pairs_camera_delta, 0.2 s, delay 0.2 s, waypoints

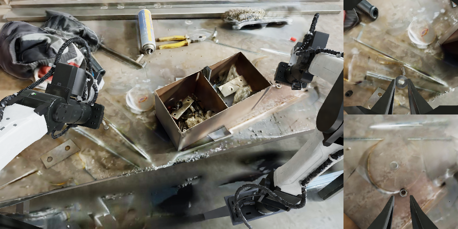R 410 -129 816, 11 3 99, 95 29 -11, 31. L -227 1 661, 8 6 100, 97 24 -9, 26. Camera 700, 4 -45 -89

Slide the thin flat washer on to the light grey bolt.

R: position x=+0 y=+0 z=+0 rotation rx=+0.3 ry=+0.1 rz=+0.1 grip=+1 | L: position x=+5 y=+11 z=+22 rotation rx=-1.9 ry=-0.4 rz=+0.2 grip=-3
